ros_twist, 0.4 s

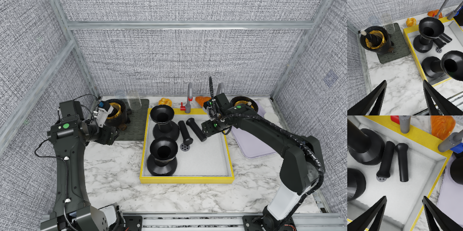R 379 -100 150, 39 19 -90, 44 -90 0, 72. L 291 331 259, 59 -25 -77, -36 -93 2, 72. Camera -132 76 862, 64 0 -77, 0 -100 0

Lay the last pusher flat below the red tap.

right_twist: {linear: {x: 0.001, y: 0.000, z: -0.001}, angular: {x: 0.00, y: 0.00, z: 0.00}}
right_gripper: {position: 0.073}
left_twist: {linear: {x: 0.000, y: 0.000, z: 0.000}, angular: {x: 0.00, y: 0.00, z: 0.00}}
left_gripper: {position: 0.073}
